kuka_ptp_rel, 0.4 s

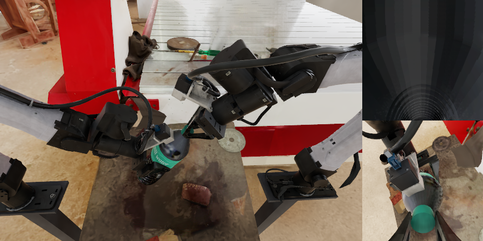R joints 85 77 71 -42 8 16, 50 -55 278, 18 65 -74, 93 -36 -9, 28. L joints -81 88 43 9 0 9, 65 8 156, 13 -80 -58, -99 -6 -13, 84. Camera -253 -6 599, 72 -7 -69, -6 -100 3

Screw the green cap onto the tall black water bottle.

R: PTP_REL {A1 3.34, A2 5.34, A3 8.44, A4 -10.00, A5 6.80, A6 30.88}
R: GRIP(0.0)
L: PTP_REL {A1 -0.17, A2 0.08, A3 -0.15, A4 0.18, A5 0.13, A6 -0.20}
L: GRIP(43.5)
